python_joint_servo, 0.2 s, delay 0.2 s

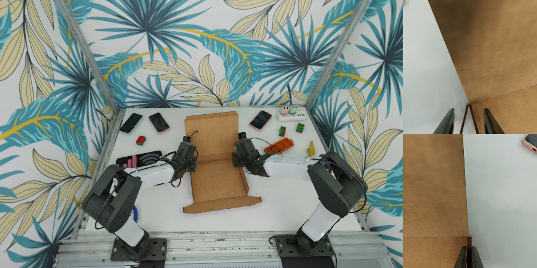R joints 36 97 50 -1 20 21, 372 -110 65, 69 8 -72, 12 -99 0, 5. L joints -33 91 45 -5 -15 -18, 350 132 68, 64 -11 -76, -16 -99 1, 32. Camera -128 65 859, 62 0 -78, -2 -100 -2
right.servo_j([0.623, 1.699, 0.866, -0.018, 0.357, 0.367])
right.gripper.move(0.005)
left.servo_j([-0.575, 1.591, 0.788, -0.081, -0.268, -0.323])
left.gripper.move(0.032)

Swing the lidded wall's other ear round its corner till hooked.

right.gripper.move(0.000)
left.servo_j([-0.661, 1.662, 0.877, -0.213, -0.451, -0.603])
left.gripper.move(0.007)
